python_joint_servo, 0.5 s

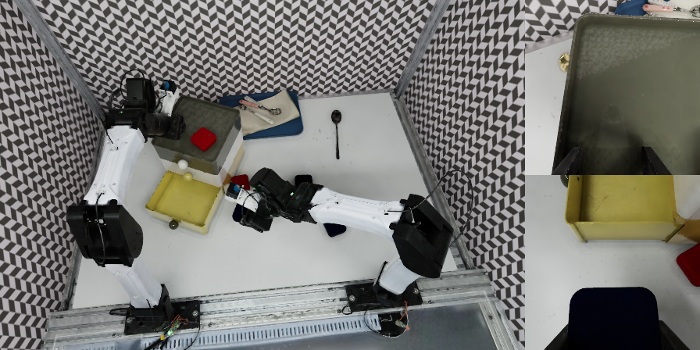R joints 53 93 63 -21 -10 -11, 234 54 115, 23 58 -78, 92 -38 -2, 57. L joints -6 105 103 -51 9 13, 482 239 222, 57 -21 -80, -35 -94 -1, 43. Camera -116 29 942, 49 -3 -87, -9 -100 -2
right.servo_j([0.922, 1.632, 1.102, -0.370, -0.167, -0.191])
right.gripper.move(0.057)
left.servo_j([-0.097, 1.840, 1.806, -0.886, 0.153, 0.221])
left.gripper.move(0.043)

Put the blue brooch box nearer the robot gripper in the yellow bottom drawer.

right.servo_j([1.013, 1.831, 1.341, -0.362, -0.065, -0.100])
right.gripper.move(0.016)
left.servo_j([-0.096, 1.870, 1.783, -0.908, 0.153, 0.222])
left.gripper.move(0.044)
